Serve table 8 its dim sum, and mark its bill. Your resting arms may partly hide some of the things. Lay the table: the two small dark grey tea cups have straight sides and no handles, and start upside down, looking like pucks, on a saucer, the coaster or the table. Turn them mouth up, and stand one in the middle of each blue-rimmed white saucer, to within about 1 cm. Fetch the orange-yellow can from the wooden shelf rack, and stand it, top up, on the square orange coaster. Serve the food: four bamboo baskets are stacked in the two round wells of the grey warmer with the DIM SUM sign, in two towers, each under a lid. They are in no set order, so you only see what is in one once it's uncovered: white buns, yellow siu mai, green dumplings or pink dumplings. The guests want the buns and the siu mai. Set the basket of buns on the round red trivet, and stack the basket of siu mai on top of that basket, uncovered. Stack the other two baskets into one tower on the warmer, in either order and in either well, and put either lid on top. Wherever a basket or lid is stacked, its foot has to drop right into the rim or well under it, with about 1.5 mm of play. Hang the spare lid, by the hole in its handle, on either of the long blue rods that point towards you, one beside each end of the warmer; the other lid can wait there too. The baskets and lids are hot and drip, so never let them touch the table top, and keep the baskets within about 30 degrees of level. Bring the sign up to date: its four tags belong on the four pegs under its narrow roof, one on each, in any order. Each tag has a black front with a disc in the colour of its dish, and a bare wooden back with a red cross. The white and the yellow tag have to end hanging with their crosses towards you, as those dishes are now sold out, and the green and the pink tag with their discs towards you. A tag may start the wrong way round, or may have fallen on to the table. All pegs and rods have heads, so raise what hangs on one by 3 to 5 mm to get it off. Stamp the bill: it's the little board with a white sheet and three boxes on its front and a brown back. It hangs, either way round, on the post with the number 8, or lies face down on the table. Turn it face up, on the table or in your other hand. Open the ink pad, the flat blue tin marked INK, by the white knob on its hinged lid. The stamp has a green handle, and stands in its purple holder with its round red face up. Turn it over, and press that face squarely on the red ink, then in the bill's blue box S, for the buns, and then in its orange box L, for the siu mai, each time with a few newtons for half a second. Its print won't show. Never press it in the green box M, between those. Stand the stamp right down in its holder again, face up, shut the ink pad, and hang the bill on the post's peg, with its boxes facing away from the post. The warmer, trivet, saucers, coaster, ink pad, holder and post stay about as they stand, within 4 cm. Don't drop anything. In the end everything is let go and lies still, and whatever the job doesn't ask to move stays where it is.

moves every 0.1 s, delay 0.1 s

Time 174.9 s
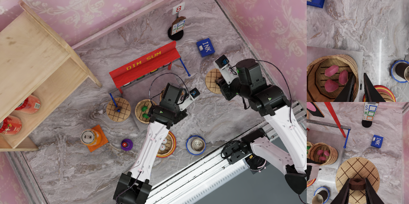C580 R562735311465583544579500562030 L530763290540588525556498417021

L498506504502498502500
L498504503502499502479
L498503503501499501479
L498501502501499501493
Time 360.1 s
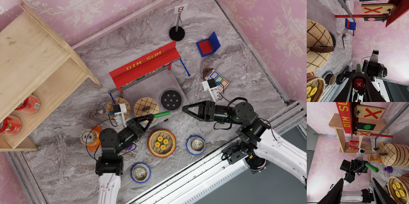C580 R527724281401504514505600508057 L501733277575519563509402519021

R501495502502502503500 L506468509509499486490
R501494502502502503500 L505475506508499489490
R500496503501502503500 L505480506507499490490
R500498502 L503485504506499493490
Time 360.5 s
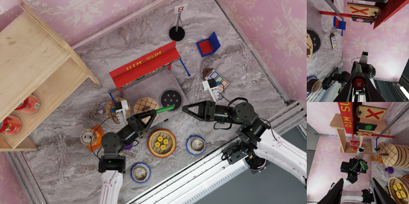C580 R527723281401502514503600509057 L503728279576507565496401515021

R500500502 L501487503505499496490
R501501502 L499488501505499498490
R501502501 L500489500505500499490
R501502501 L500490500505500500490
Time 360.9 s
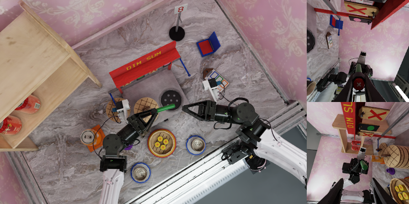C580 R527722282401501514502599510057 L504726280576504565492401515021

R501503501 L500491500505500500490
R500503501 L500492500505500500490
R500503502 L500492500505500500490
R501503502 L500492500504500501490
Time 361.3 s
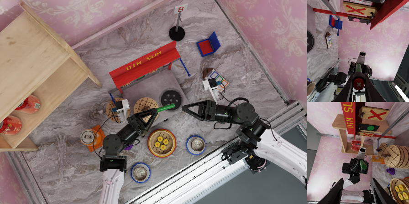C580 R527722282401501514502600510057 L504726280576503565492401514021

R501502501 L500493500504500501490
R501503501 L500493500504501501490
R500503501 L500493500504501501490
R500503501 L501493500504501501490
R501503501 L500493500504500501490
R501503501 L500493500504500501490
R501503501 L500493500504500501490
R501503501 L500493499504501501490
R500503501 L500493500504501501490
R500503501 L501493500504501501490
R500503501 L500493500504500501490
R501502501 L500493500504500501490
R500502501 L500493500504500501490
R500502500 L501493499504501501490
R500502500 L501493499504501501490
R501502501 L500493500504501501490
R499502501 L500493500504501501490
R497502501 L500493500504500501490
R497502501 L500493500504500501490
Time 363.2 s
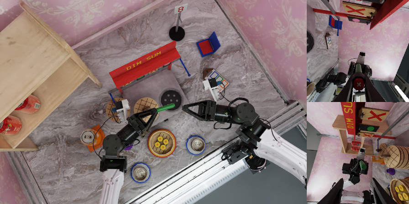C580 R527722282401500515502600510057 L504726280575503566492401514021

R498502500 L500493500504500501490
R499501500 L501493499504501501490
L500493499504501501490
L500493500504501501490
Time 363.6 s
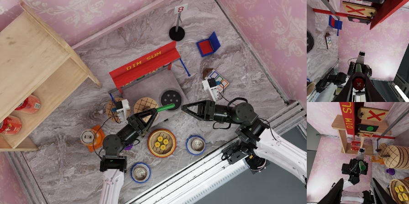C580 R527722282401501515502600510057 L504726280575503566492401514021

L500493500504500501490
L500493500504500501490
L500493500504500501490
L501493499504501501490
L500493500504501501490
L500493500504501501490
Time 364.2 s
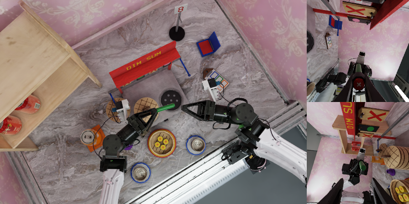C580 R526722282401500516502600510057 L504726280575503566492401514021

L500493500504501501490
L500493500504500501490
L500493500504500501490
L500493500504500501490
L500493500504501501490
L501493499504501501490
L501493500504501501490
L500493500504500501490
L500493500504500501490
L500493500504500501490
L500493500504501501490
L501493499504501501490
L500493500504501501490
L500493500504500501490
R489496502500500501500 L500493500504500501490
R478493504499500503500 L500493500504500500490
R473493506499501503500 L500493500504501500490
R475486508501502505500 L500493500504501501490
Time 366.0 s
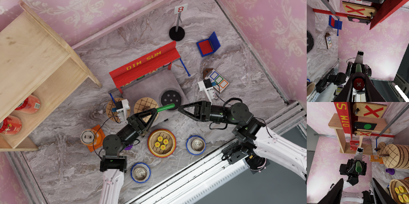C580 R521727282401505513506600505057 L504726280575503566492401513021

R482478509503503507500 L501494500503501501490
R486473508505503508500 L500495500
R488476507505502507500 L500495500
R489481506504502505500 L500495500
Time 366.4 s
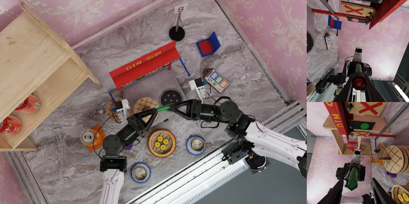C580 R515727283401503515504600505057 L504726280575502566492401513021

R493484505504501504500 L500495500
R496484504504501504500 L500494500
R498489502503501503460 L500495500
R500495502502501501460 L500495500
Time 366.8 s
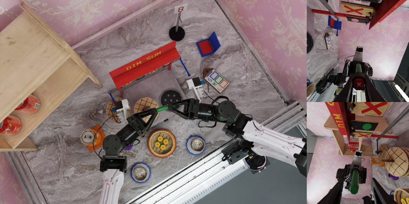C580 R515726284401502515503600506039 L504726280575502566492401512021

R500496502501501501467 L500495500
R500497502501501500488 L500494500
R500499502501501500492 L500494500
R500498502501501500492 L500494500
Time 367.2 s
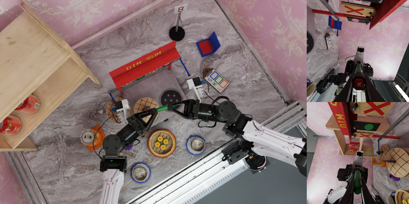C580 R514725284401501515502600507014 L504726280575503566493401512021

R500499502501501500492 L500494500
R500499502 L500494500
R500498502 L500494500
R500499502 L500494500
R500499502 L500494500
R500499502 L500494500
R500499502 L500494500
L500495500
L500496500
L501496499
L501496499
L501497499
L500497499
L500497499
L500497499
L501497499
L501497499
L500497499
L500497499
L500497499
L501497499
L501497499501500499526
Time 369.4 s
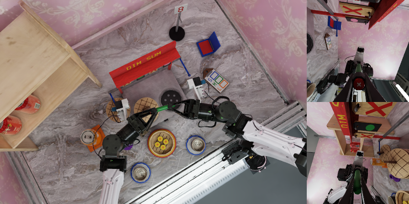C580 R514725284401500515502600508014 L504725280575502566493401511021

L501497499501500499526
L500498500501500499518
R499495498
R516497500502498498490 L486502487498499500500
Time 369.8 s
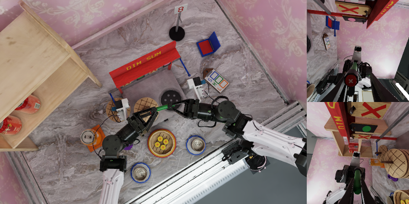C580 R515726285401503517504600506014 L504724280576501565493401509046

R533500503503498495490 L473503474
R539498514505498488490 L464505464499498508500
R535500521507496482490 L460509462499497516500
R527512524506493474490 L468513467500498524500
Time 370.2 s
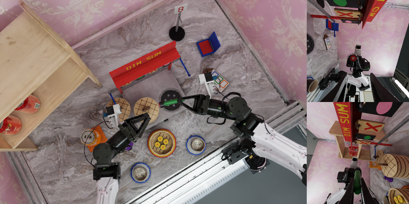C580 R526722292403508523511599513014 L494718272574500567499400502046

R526518525505492470490 L472519471499498529500
R529528525504491467490 L472527473497496533507
R533530525504491465490 L469531471497494535507
R538532533505492462490 L465536465496494538508
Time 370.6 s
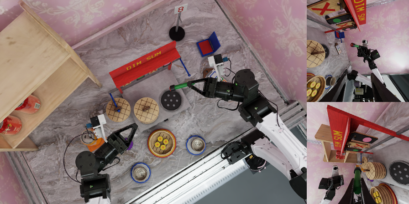C580 R536726309412541526546587518014 L483716263566517573534406492053

R541530540508493460490 L462538462496493541500
R538534547509494459490 L460537460497493544512
R537538550508494459490 L461536457497494545510
R532540553508495461490 L461540455496494545510
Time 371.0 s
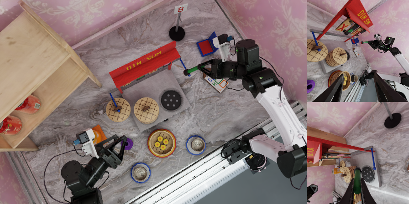C580 R546732325431567528572564525014 L472718254550534580566426490066

R530538557509496462490 L460543454495494544505
R528536561510497464490 L460539455496495544507
R528533564510499465490 L460536456496495544505
R525532565511499466490 L465533463496496539506
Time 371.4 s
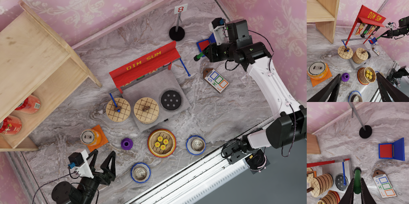C580 R553744345459585533590531532014 L458721242524544587593464493075

R523531564511499467490 L471529468496497534500
R518532543508499476490 L480527477495499523500
R514531523504500484490 L487526484493500514500
R508523508502500493490 L492525488493500508500
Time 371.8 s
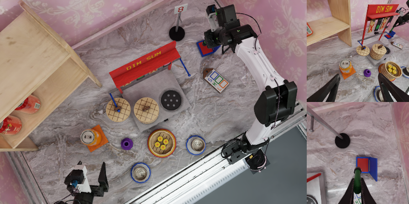C580 R559754361483591538594503534014 L450721235506544590600496495078

R502518504502500497490 L494526489493499505500
R499518503 L496525491493499501500
R498519502 L498523493493499499500
R497516501 L500521494493499497500
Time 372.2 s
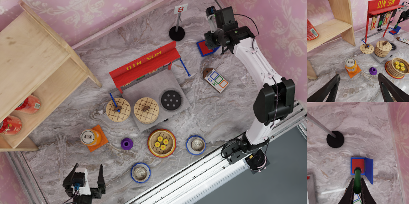C580 R561757362487591540594498535014 L449722234503544590600505495078

R496513501 L501521494493498496500
R496510501 L501521495493498495500
R496509500 L501522495493498494500
R496509499 L501522495492498494500
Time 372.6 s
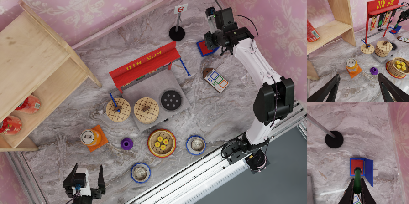C580 R561758362487590541594498535014 L449722234502544590600506495078

R496509499 L501522495492498494500
R496509499 L501522495492498494500
R496509499 L500522495493498494500
R496509499 L500522495493498494500
R496509499 L500520496493498495500
R497509499 L500517496494498496500
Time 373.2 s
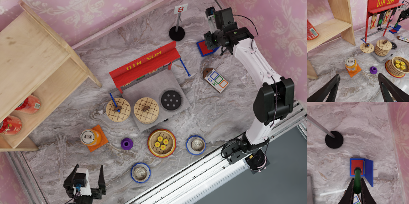C580 R561759362487590541594498535014 L449723234503545589600504495078

R497507498 L499516496494498496500
R497503499 L500516497495498496500
R497500500 L500515497495499496500
R497500500 L500515497495499496500
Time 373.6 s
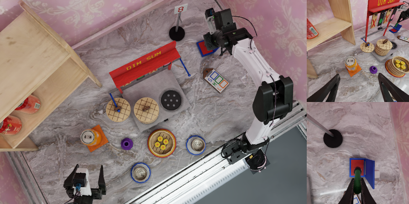C580 R561760362487591540594498535014 L449724233503546589600504495078

R498500499 L500515497495499496500
R498500499 L500515497495499496500
R498500499 L500515497495499496500
R498500499 L500515497495499496500
R498500499 L500513497496499496500
R498500499 L500509498497499497500
R498500499 L500504499
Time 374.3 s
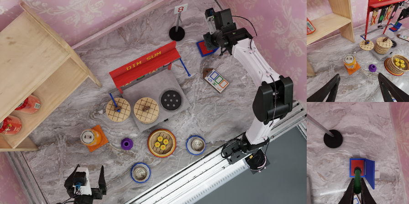C580 R561760362487591540594498535014 L449727233504549587600501495078

R498500499 L500502499
hold
hold
hold
hold
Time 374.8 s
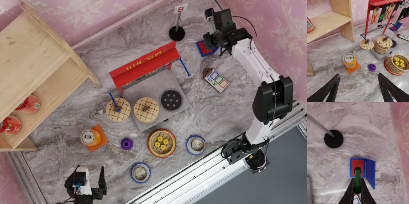C580 R560760362487591540594499534014 L449727233504549587600500496078

hold
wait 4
R499505499
R499510499500500501490
R498511498
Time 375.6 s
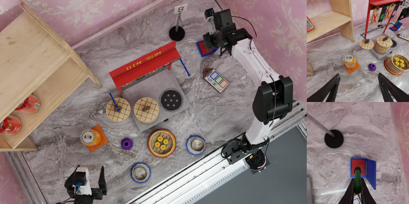C580 R560762361486591540594499534014 L449727233504549587600500496078

R498509500
R498505502
R498505503
R499505502
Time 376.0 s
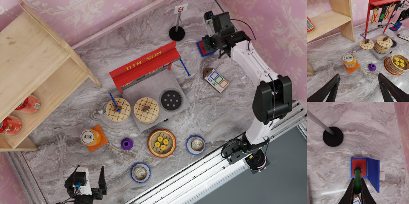C580 R560764361486591540594500534014 L449727233504549587600500496078

R499506502
R500507501
R500507501
R500506501
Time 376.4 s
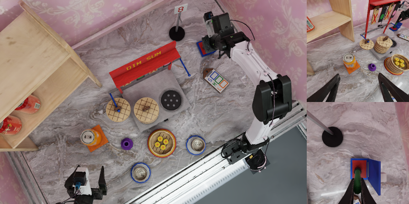C580 R560766361485590540594500534014 L449727233504549587600500496078

R499503501
R501507498498500499490
R502512495495500498490
R503515493494500498490
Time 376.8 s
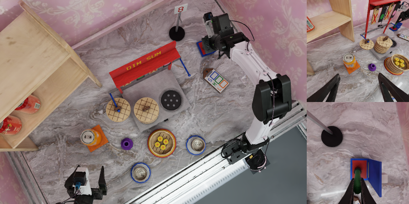C580 R560766361485590540594500534014 L449727233504549587600500496078

R504518491493500498490
R504518491493500498490
R504518491493500498490
R504518491493500498490
R504518491493500498490
R504517491493500498490
R503518491493500498490
R503518491493500498490
R504518491493500498490
R504518491493500498490
R504517491493500498490
R504518491493500498490
R504518491493500498490
R502509496496500499490
R500501501500500500490
R498479497501499501490
R496458493503499501490
R506458465501499501490
R516459440501499501490
R527465423
R530473420
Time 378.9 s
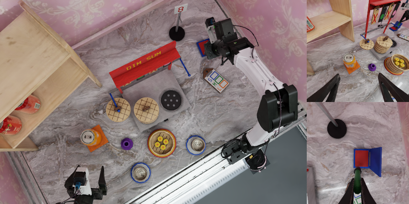C580 R563759345485591538593501536014 L449727233504549587600500496078

R523491442502501501490
R516506460
R508510482
R502507496503501501490
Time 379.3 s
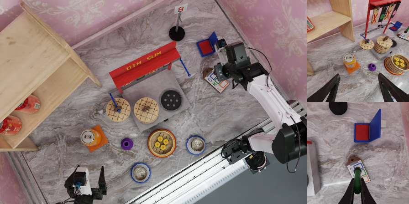C580 R570762327486593535594501535014 L449727233504549587600500496078

R498498506506501502490
R497496509507501502490
R498495507506500502490
R499493507505500501490
